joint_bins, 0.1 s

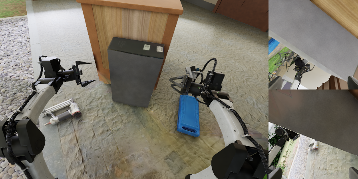R joints -13 98 89 -23 -68 30, 446 -252 338, 52 83 -20, 34 -41 -85, 94. L joints 4 117 106 -10 67 -105, 533 193 326, 43 -89 -14, 56 14 82, 93. Camera 27 -6 789, 63 -7 -77, -3 -100 6

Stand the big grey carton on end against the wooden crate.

128 128 128 128 128 128 255 128 128 128 129 128 128 254
